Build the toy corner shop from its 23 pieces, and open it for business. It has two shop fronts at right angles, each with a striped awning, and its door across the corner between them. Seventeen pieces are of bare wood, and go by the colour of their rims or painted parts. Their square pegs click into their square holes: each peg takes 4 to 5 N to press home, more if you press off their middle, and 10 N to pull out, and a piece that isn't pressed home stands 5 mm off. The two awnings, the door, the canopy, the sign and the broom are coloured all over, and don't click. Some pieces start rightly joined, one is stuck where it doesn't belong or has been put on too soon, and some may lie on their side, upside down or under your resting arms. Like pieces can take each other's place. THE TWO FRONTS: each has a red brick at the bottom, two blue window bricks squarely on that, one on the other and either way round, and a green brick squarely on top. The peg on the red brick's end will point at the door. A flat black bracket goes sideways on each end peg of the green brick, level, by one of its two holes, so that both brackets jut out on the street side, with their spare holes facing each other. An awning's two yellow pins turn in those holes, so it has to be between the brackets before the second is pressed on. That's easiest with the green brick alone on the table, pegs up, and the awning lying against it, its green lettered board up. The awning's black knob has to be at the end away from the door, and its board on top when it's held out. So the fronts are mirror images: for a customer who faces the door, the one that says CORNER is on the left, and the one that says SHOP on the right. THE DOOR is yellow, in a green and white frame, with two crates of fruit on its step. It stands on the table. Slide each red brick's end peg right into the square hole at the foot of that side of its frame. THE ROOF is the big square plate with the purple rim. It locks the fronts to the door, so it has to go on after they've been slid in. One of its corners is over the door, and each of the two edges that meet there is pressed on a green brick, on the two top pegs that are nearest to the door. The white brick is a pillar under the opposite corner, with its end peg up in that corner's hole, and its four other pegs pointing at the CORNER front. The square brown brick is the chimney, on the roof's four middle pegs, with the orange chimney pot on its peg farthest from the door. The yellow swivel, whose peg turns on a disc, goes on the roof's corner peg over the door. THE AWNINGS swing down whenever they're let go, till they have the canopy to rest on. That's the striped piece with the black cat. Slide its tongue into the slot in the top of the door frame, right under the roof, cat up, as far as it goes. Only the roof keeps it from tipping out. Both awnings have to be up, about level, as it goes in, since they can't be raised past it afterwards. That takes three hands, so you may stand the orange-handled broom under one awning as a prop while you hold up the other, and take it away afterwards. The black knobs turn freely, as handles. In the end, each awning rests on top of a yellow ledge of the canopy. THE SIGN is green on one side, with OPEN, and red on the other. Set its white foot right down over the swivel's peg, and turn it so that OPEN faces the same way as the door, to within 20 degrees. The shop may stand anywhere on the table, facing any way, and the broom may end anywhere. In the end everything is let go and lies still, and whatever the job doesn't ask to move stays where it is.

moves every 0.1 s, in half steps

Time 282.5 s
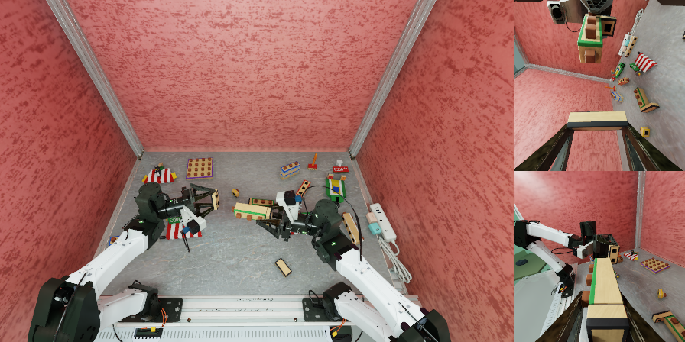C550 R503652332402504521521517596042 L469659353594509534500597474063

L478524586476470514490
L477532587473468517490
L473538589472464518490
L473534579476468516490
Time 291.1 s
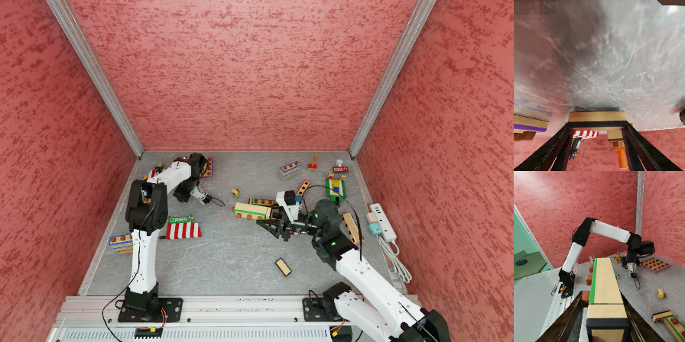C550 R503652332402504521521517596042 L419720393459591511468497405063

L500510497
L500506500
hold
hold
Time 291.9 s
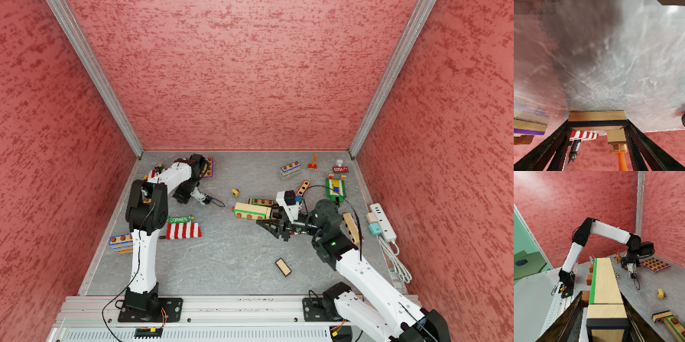C550 R503652332402504521521517596042 L419722393459591511468497405079

L498500499500500500520
hold
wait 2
R524500496497500500490 L500468503
R548500493494500498490 L501438506
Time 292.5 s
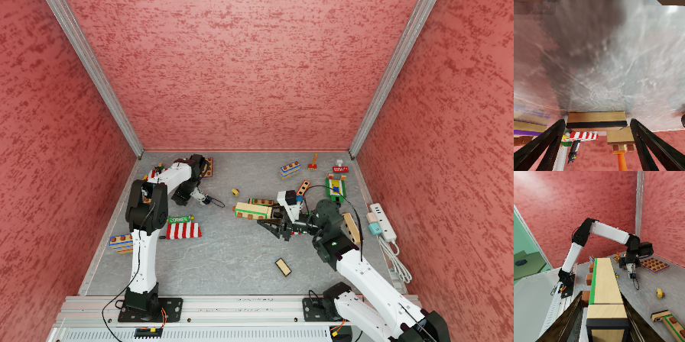C550 R505651333403503523523516596042 L419721393459591511468497405089

R545502490493498499490 L501434506
R513516490475494495490 L502436504497508500500
R481536497456490490490 L501448493487514503500
R464548506445492485490 L507462485479526501500
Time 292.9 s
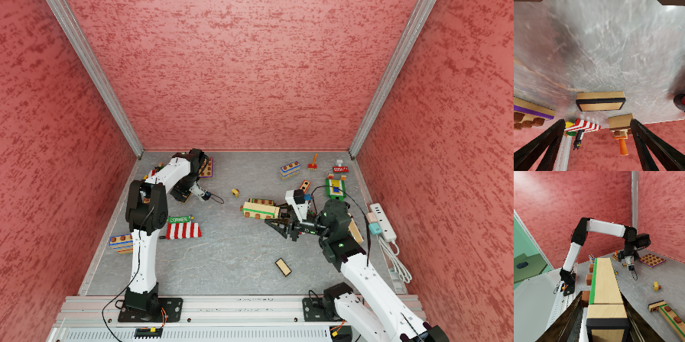C550 R508653333403506522523524594042 L419714394459591511465496406089

R457542511442496483490 L513474482473536498500
R456542513446500481490 L531470469472540490500
R460540511451504480490 L547456459476540482500
R468532510462506484490 L551446464483534480500
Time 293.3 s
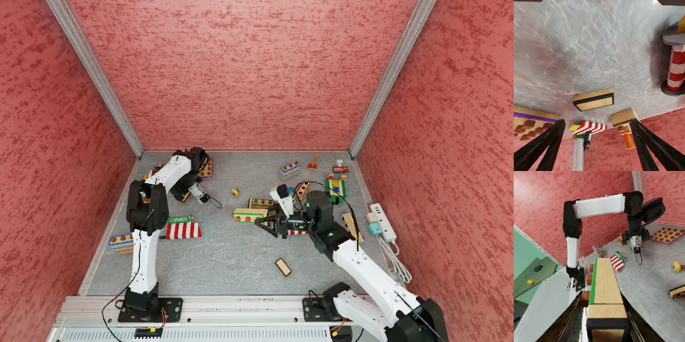C550 R501660334403520516524546586042 L422712391463593506450485415089

R470534508467506486490 L558424468495526475500
R470532508475506487490 L561402470506520471500
R465532507476504488490 L566386471511516468500
R475520508484504492490 L552404475510512472500
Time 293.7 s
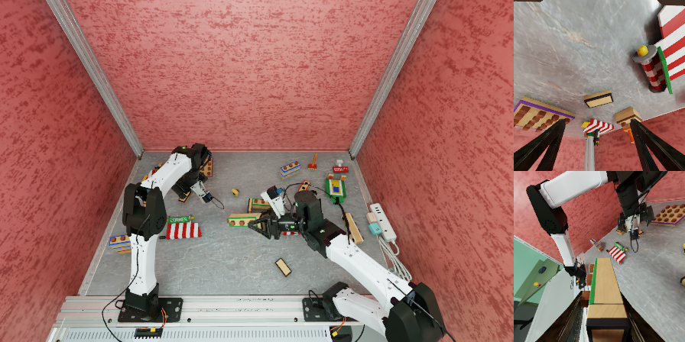C550 R497667334405529514528556578042 L431703388474596510440492420089

R477514509491504495490 L554414469509510471496
R480508509 L557418469510508469500
R474512509 L565408466513510466500
R480508509 L555418468512508471500
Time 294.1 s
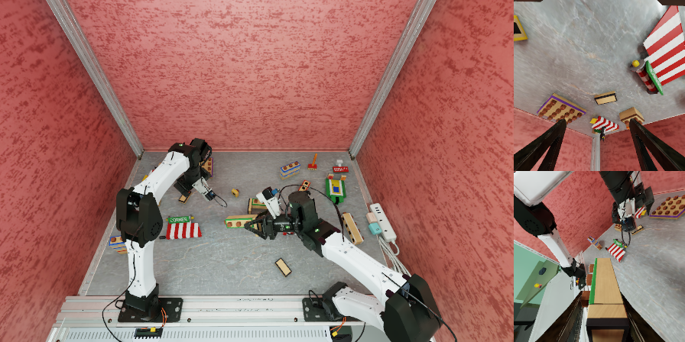C550 R494670335406531514530558576042 L438694386486598516436503423086

R485504508 L555418462513508469500
R492500504 L557424459511508468500
R493502502 L564418457514508465500
R494504501 L555426468513506469500
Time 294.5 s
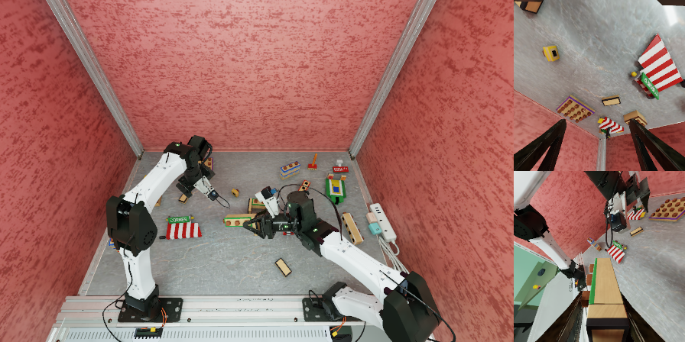C550 R493669336406530515530557576042 L446686381498598520434514426086

R494504501 L558424468514506467495
R494504501 L559422466515506463495
R494504501 L566416461518508460500
R494504501 L554426469515506466500
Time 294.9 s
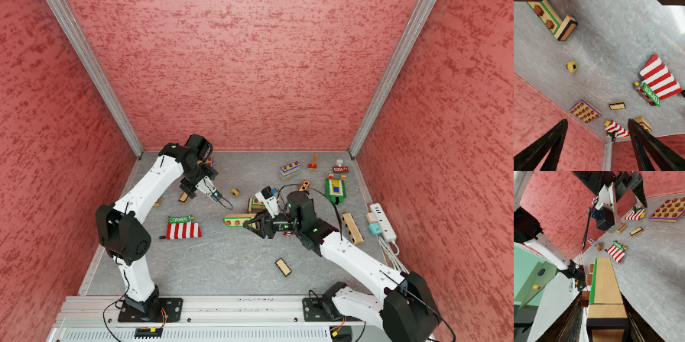C550 R493669336406530515530557576042 L453678376510596525433525430082

R494504501 L557420469517508464500
R494504501 L558422468517508464500
R497502500 L566416458518510460500
L569406451520514457500
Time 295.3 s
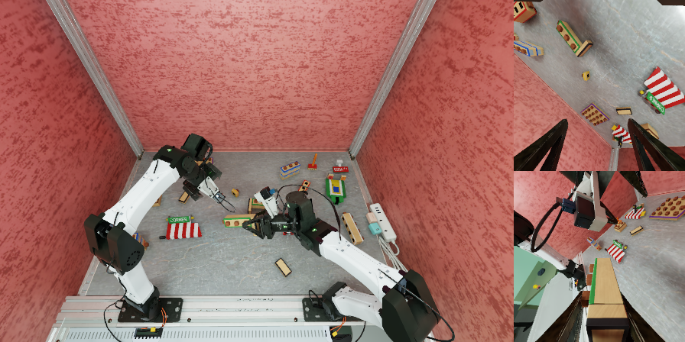C550 R493670336406531514530557576042 L461671371523593529434537435082

L568400450520514454500
L565400450519514456500
L563402449517516454494
L563406446517518454494
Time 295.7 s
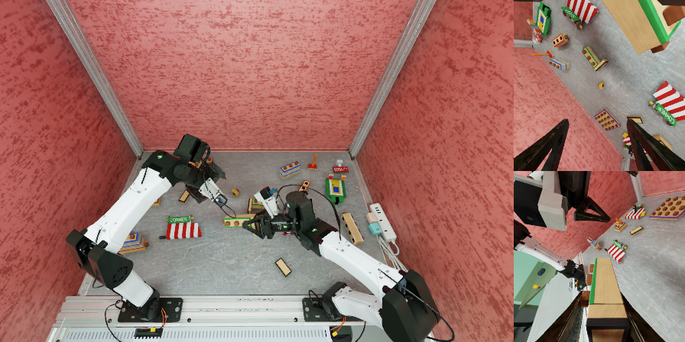C550 R493670336406531514530557576042 L469660364540585533437552443078

L560406443516518456500
L558402439517518454500
L557400438517520454500
L552402437517520454500
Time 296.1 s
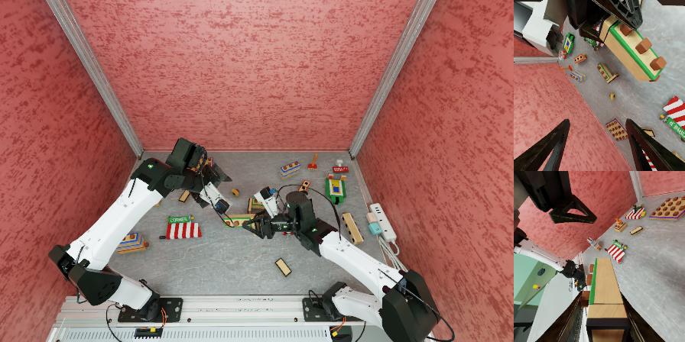C550 R493670336406531514530557576042 L476651355555576534441565451077

L548400436517520454500
L545400431517522454500
L542400431516522456500
L537398427517522454494
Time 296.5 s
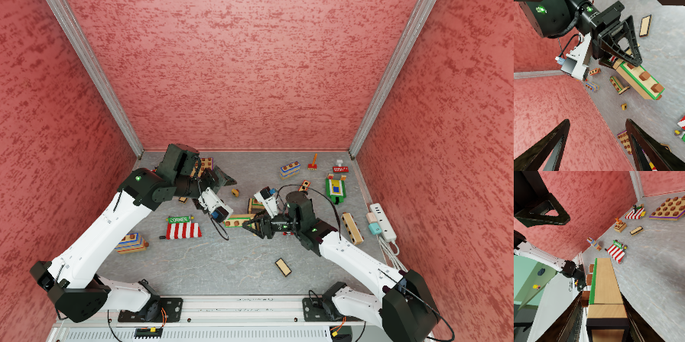C550 R493670336406531514530557576042 L482642346569564532448576460076

L534398424517522454494
L530402423516522456500
L526398422517524454500
L521398419516524453500
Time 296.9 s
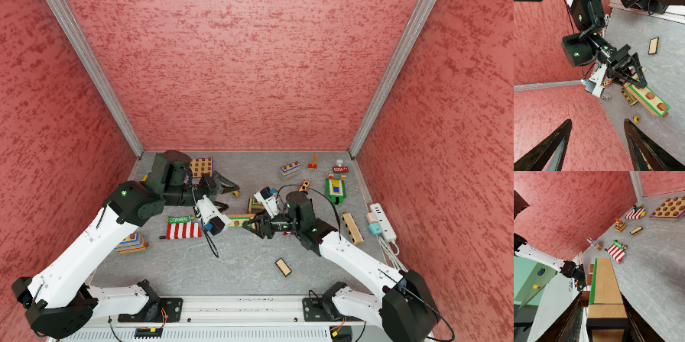C550 R493670336406531514530557576042 L486633336581551529457585469071

L517400420514524455500
L511398415516522453495
L506398414514522452495
L501402415513522453500
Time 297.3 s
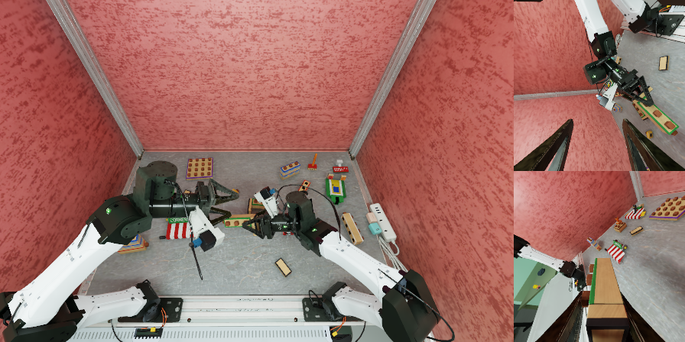C550 R493670336406531514530557576042 L488625324591536522469592477067

L492398416511518449500
L486400413509516445500
L483410423507512451500
L475414443499502448500
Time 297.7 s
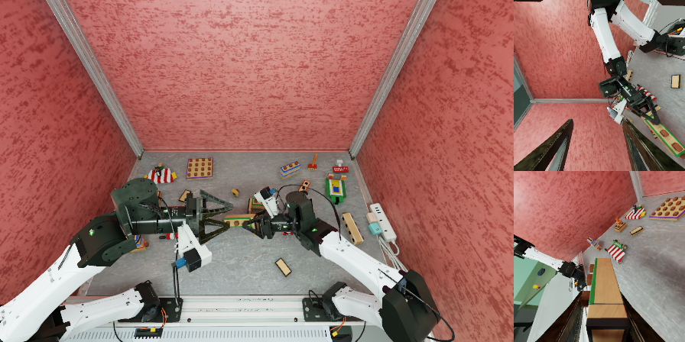C550 R493670336406531514530557576042 L487617312597518516485597480067

L470422464491490445500
L467450493480478452500
L467460514475470455500
L468478538472462461500
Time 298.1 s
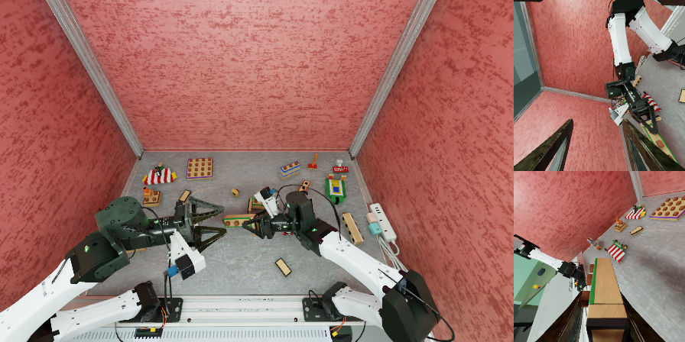C550 R493670336406531514530557576042 L485617311597506525502595469067

L472496549468460466500
L472512555469460472500
L472516552472460474500
L474504541480468478500
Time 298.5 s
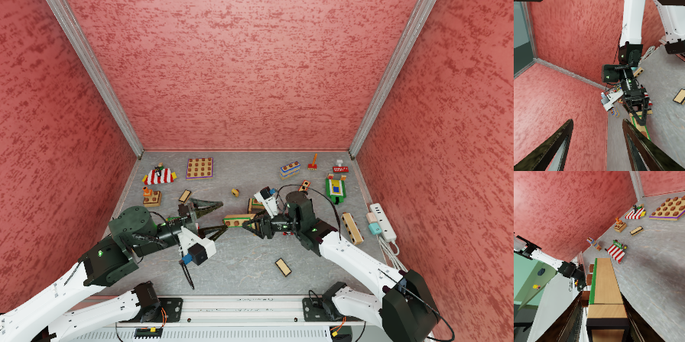C550 R493670336406531514530557576042 L483628320590509542513588454067

L475508536485472480500
L475514534486474483500
L476530535486472486500
L481506523492480485500
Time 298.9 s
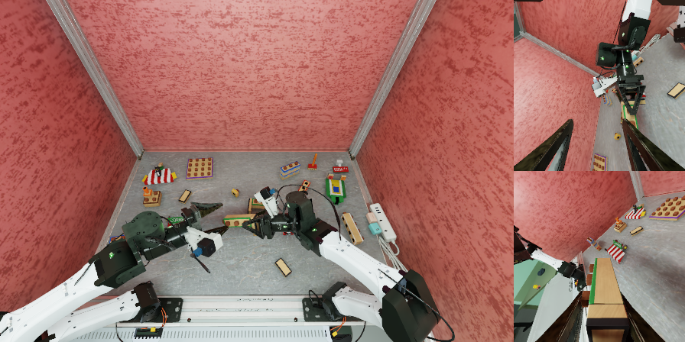C550 R493670336406531514530557576042 L481639325584516552518583446067

L482508522496482486500
L482512519496482489500
L485534518494482492500
L487518515496486492500
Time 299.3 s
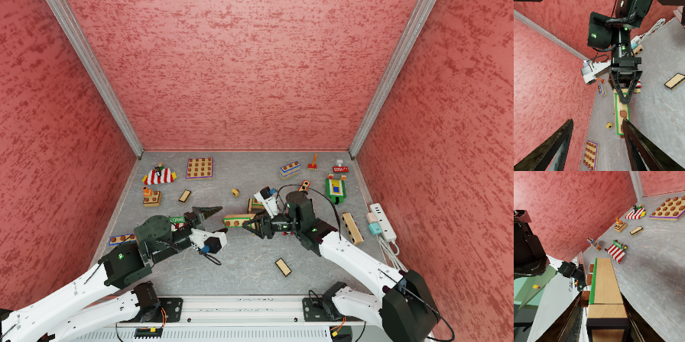C550 R493670336406531514530557576042 L479650328578524558519580442067

L487518513498488490500
L490522509499492492500
L491534508498492496500
L493516505501494493500
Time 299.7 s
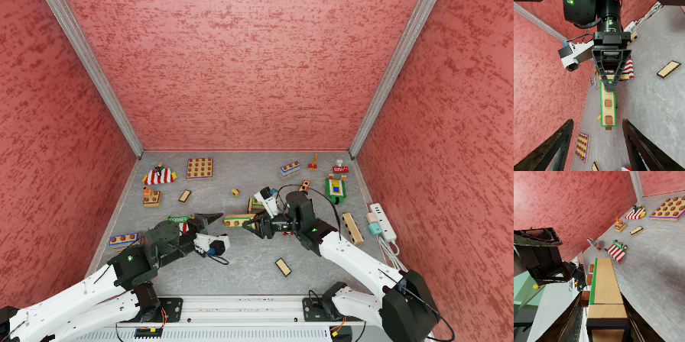C550 R493670336406531514530557576042 L478662329574532560516577439067

L496502502503496490500
L497498500503498490500
L497498500505498491500
L500492500506498489500
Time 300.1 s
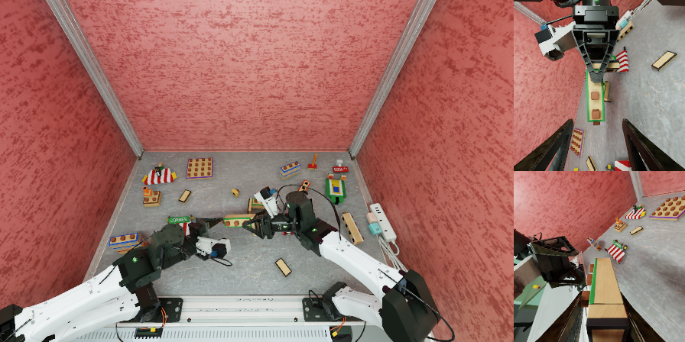C550 R493670336406531514530557576042 L477669329571537560514576436067

L500486500507498488500
L503474500507500485500
L509466505508500484500
L514460509510500482500
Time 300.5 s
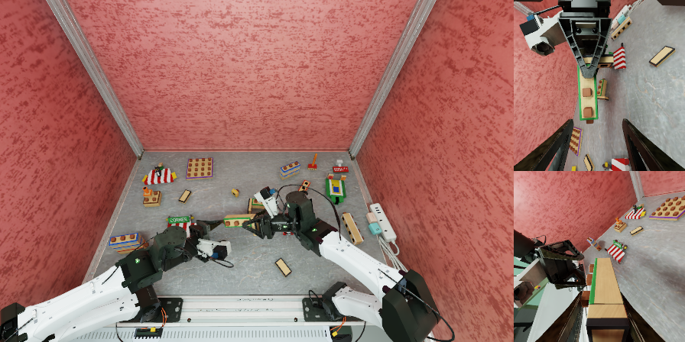C550 R493670336406531514530557576042 L477672329570539560513576436067

L517464511508500484500
L518468513508500484500
L518468513508500484500
L514464512508500484500
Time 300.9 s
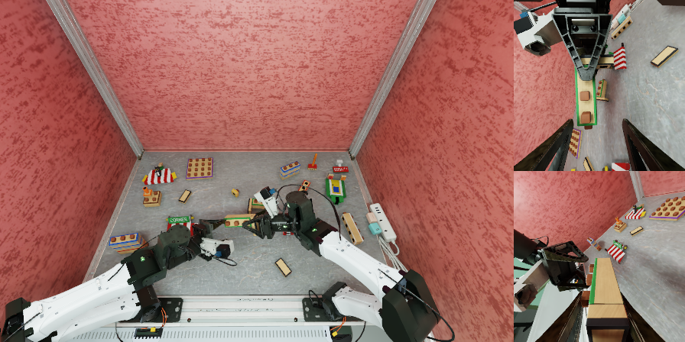C550 R493670336406531514530557576043 L478674330570539560512576436067

L511460509508500484500
L509458505508500484500
L507458504508502484500
L507458504508500484500
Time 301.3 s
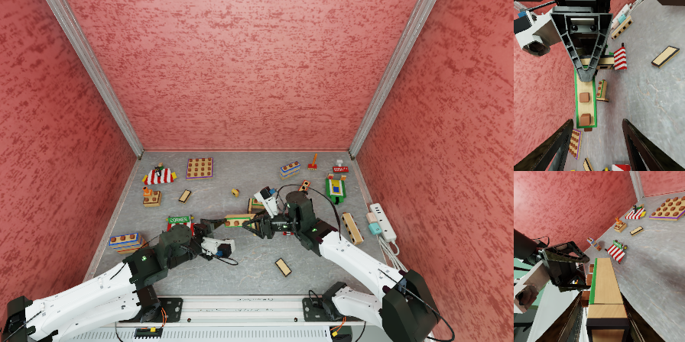C550 R493670336406531514530557576043 L479674331570539560513576436067

L506458505508500484500
L506458502508500484500
L505460504508500484500
L506460502508500484500
L505460504507500485500
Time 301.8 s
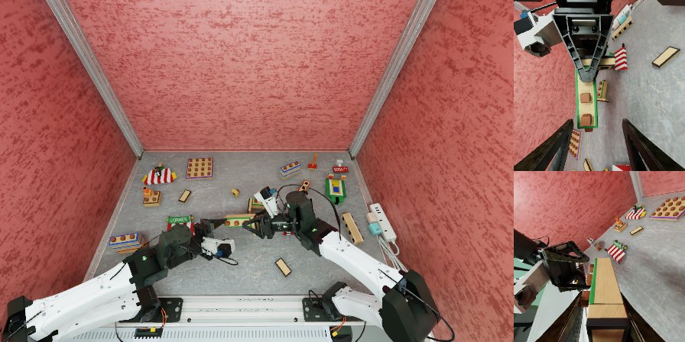C550 R493670336406531515530557576043 L479673331570539560513576436067

L506460502507500485500
L505460504507500485500
L506460502507502485500
L505460504507500485500
L506462502507500485500
L506460502507502485500
L505460504507500485500
L514462509507500485500
L519464511507502485500
L524462515506502484500
L520454514507500482500
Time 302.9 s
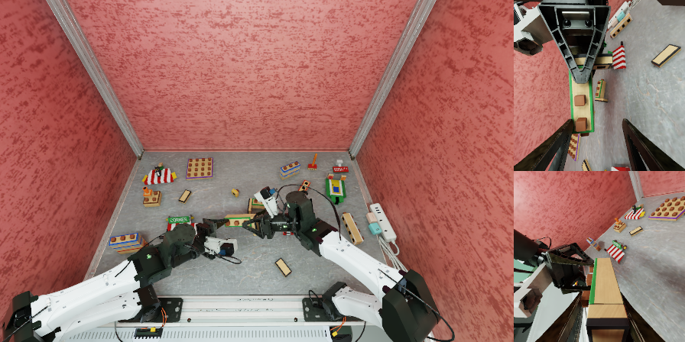C550 R493670336406531515531557576043 L480676332569541559512575435067

L522450511508502481500
R498498496 L524448512508502481500
R498498493 L525448513508502481500
R496496492 L525448513508502481500
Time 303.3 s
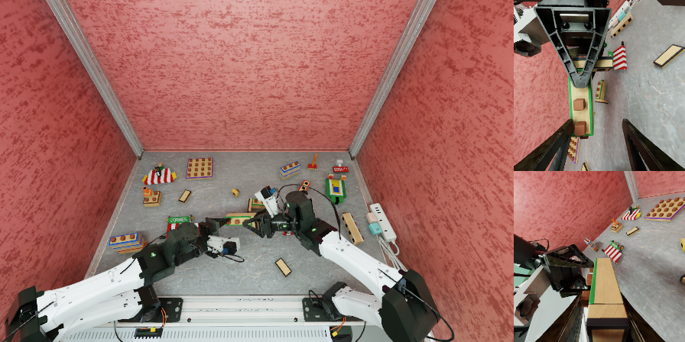C550 R493671337407532518534557575043 L482676333569540560512575435067

R496494489500492503490 L521446509508502481500
R494494485500492503490 L518446507508502481500
R493492484499490504490 L513444506507502482500
R494492485499490504490 L513444506507502482500
R493492484499490504490 L513444506508502481500
R493492484499490504490 L515444504507502482500
R493492484499490504490 L513444503507502482500
R493492484499490504490 L513444503507502482500
R493492484499490504490 L512444505508502481500
R493492484499490504490 L512446505507502482500
R494492485499490504490 L512446505507502482500
R494492485499490504490 L513446503507502482500
R494492485500490503490 L513446503507502482500
R494492485500490503490 L500500500500500500500
R494492485500490503490 L500500500
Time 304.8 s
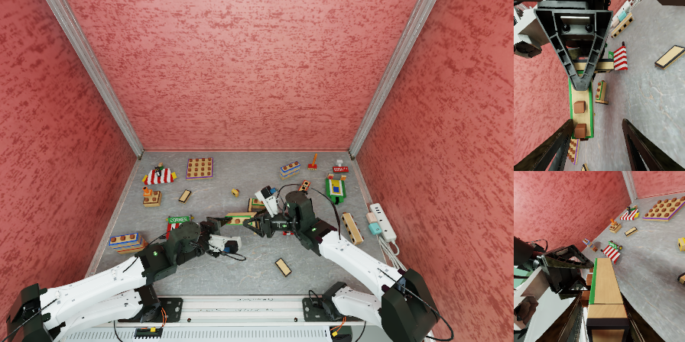C550 R494671338407533519535557575043 L483677334569540560512575435067

R494492485500490503490
R496490483500490503490
R496488483502492504490 L500494500
R494488485502492504490 L502494501
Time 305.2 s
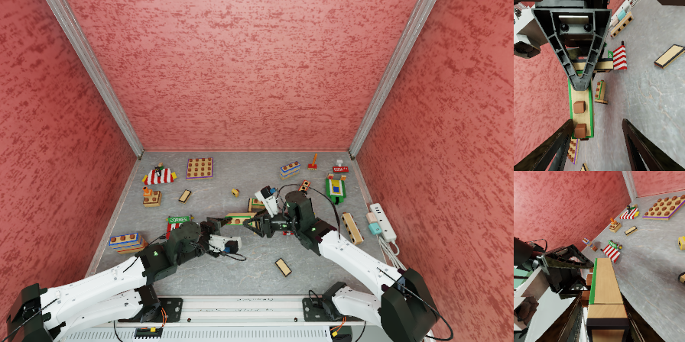C550 R493672338407533518535557574043 L483677334569541560512575435067

R496488486502492504490 L503480503504500493500
R494488485502492504490 L509454505507502485500
R494488485502492504490 L513440506508502481500
R494488485502492504490 L513442506508502481500
R494488485502492504490 L513442506508502481500
R496488486502492504490 L512442505508502481500
R496490486502492504490 L513442503508502481500
R496490486502492504490 L513442503508502481500
R496490486502492504490 L513442503508502481500
R496490486502492504490 L512442505508502481500
R496490486502492504490 L513442506508502481500
R496490486502492504490 L512446505510502482500
R497492487500494503490 L511452506508502484500
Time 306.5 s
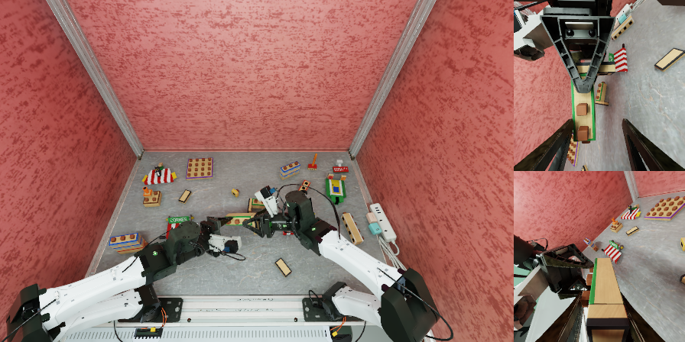C550 R493671337407532517534557575043 L483676334570540559513575435067

R496494489500494503490 L509454505507502485500
R498494490500494503490 L509456505507500485500
R498494490 L508456506507500485500
R507502514503510497490 L508462506507500488500
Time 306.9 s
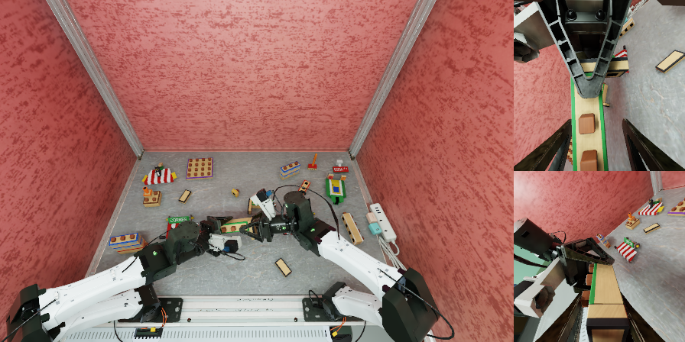C550 R490668330404527503519559578043 L484675334571538559514575435067

R516516540504524493490 L506462505507500488500
R519522549502530488490 L506462505507500488500
R519526552502532488490 L506464505507500488500
R521528554500532487490 L506464505506500489500
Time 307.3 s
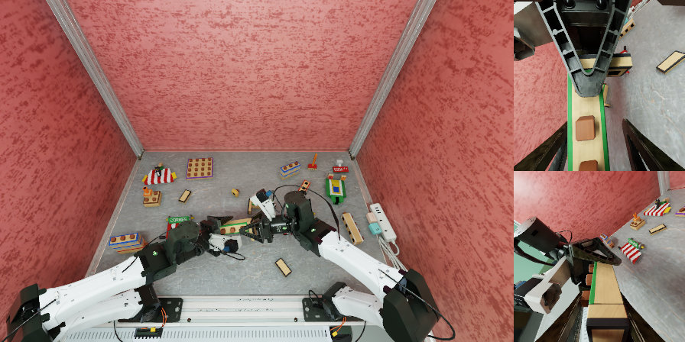C550 R490666329403525501516559579043 L484674334571538559514575435067

R519528555500532487490 L506464505506500489500
R519528555502532486490 L505466504506500489500
R519530555502534486490 L505464504506500489500
R521530556502534486490 L505464504506500489500
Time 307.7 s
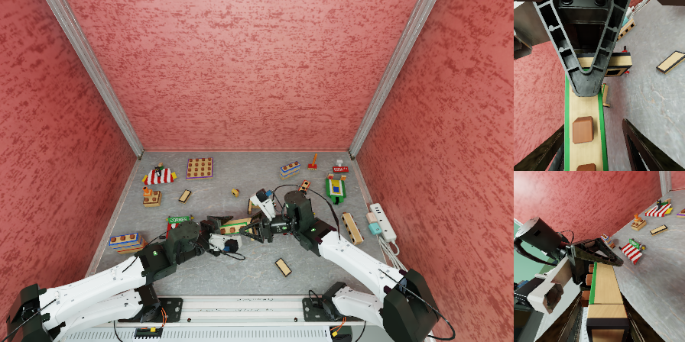C550 R490666329403525500515559580043 L484674334571538559514575435067

R521534556499534486490 L505464504506500489500
R521534556499534486490 L505464504506500489500
R521534556499534486490 L505464504506500489500
R521534556500536484490 L505468504506500489500
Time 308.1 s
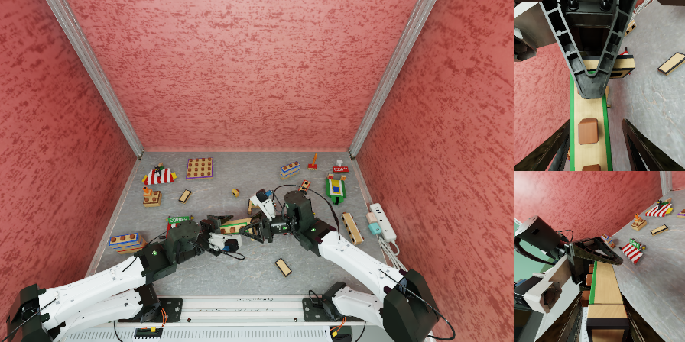C550 R490666329403525500515559580043 L484673334572536560515576436067

R521534556500536484490 L503474503505500491500
R518534554499534486490 L502482501502500494500
R519532552499534486490 L500488500
R519534552499534486490 L500488500
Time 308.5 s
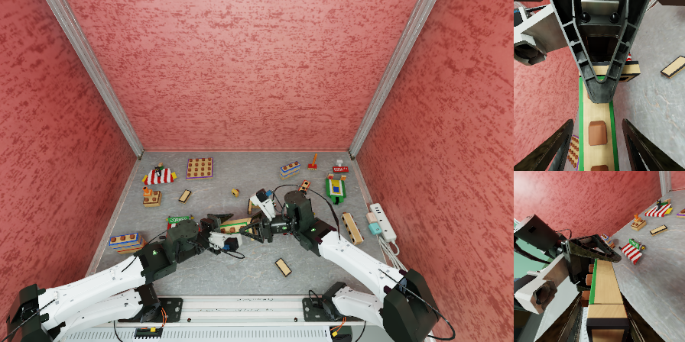C550 R490666329403525500515559580043 L485671334572534560516576437067

R519532552499534486490 L500490500
R519534552499534486490 L500492500
R519532552499534486490 L500490500
R519532552499534486490 L500492500
R519532552499534486490 L500492500
R519532552499534486490 L498492499
R519534552499534486490 L498492499
R517532548499532486490 L500492500
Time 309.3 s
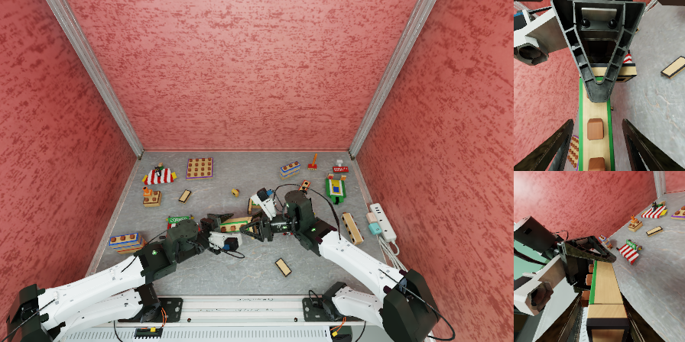C550 R491666330403525503518558579043 L485671335572534560517576437067

R515530541497528487490 L500492500
R513530537499524489490 L498492499
R513528534499524489490 L498494499
R500500500500500500490 L498494499
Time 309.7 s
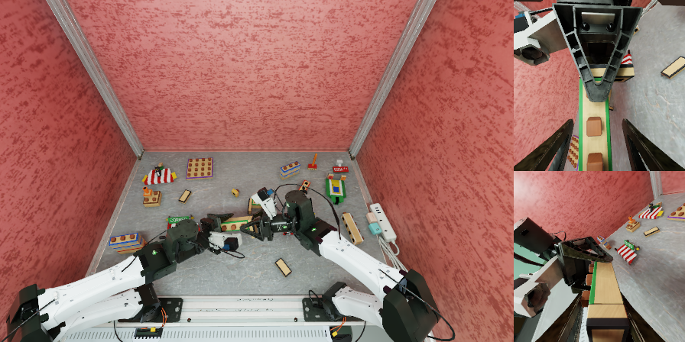C550 R491666331403526504519558579043 L485671335572534560517576437067

L498494499
L498494499
R503504515503510497490 L498494499
R503506521503514497490 L500494500
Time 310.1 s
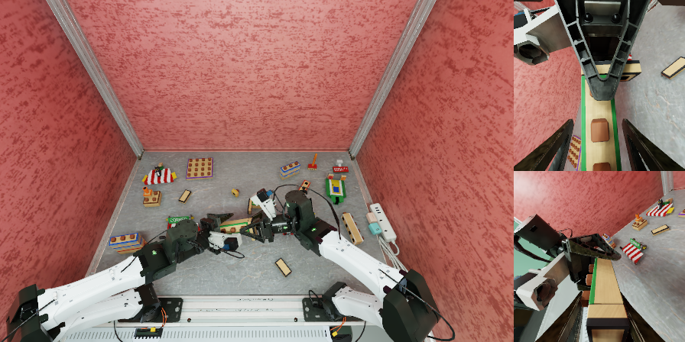C550 R491665329403524499514559579043 L485670334572534560517576437067

R502506523504514495490 L500496500
R504508524504514495490
R504508524502514494490
R504508524501514496490
R502508523502514494490
R502508523502514494490
R502508523501514496490
R504508524502514494490
R504508524502514494490
R502508523502514494490
R502508523502514494490
R502508523501514496490
R504508524502514494490
R504508524502514494490
R504508524502514494490
R502508523501514496490
R502508523502514494490
R503508521501512496490
R503508521501512496490 L503500503
R502508520501512496490 L508502506
R502508520501512496490 L511504509
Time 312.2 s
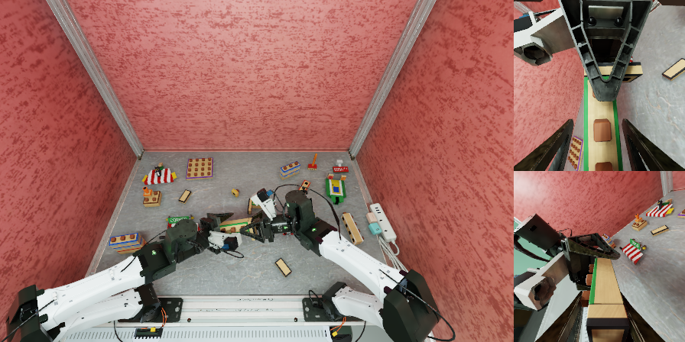C550 R491665329403524499514559580043 L485670335573532560518576438067

R502508520501512496490 L514508512
R502508520501512496490 L515512513
R502508520501512496490 L517512511
R502508520501512496490 L517510511
